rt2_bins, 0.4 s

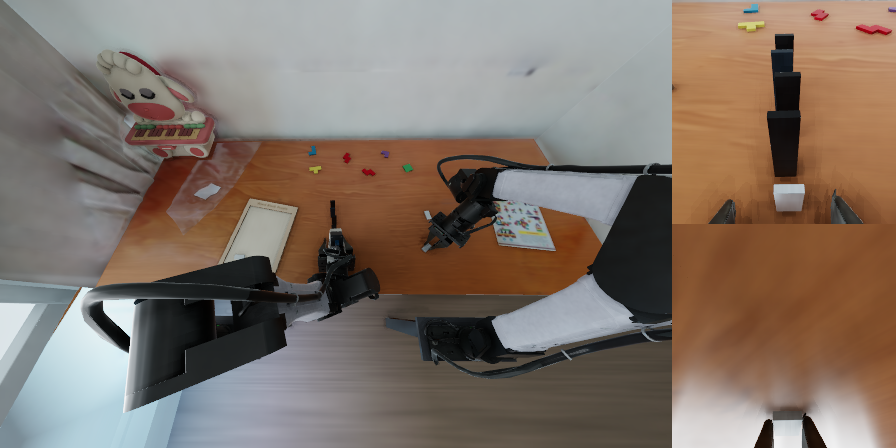R 252 -266 16, -24 26 -93, -75 -66 1, 14. L 262 25 17, 93 7 -35, 7 -100 -2, 50. Camera 68 15 564, 42 1 -91, 1 -100 -1

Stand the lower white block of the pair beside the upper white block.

0 128 130 144 127 126 129 255 118 129 142 128 128 129 116
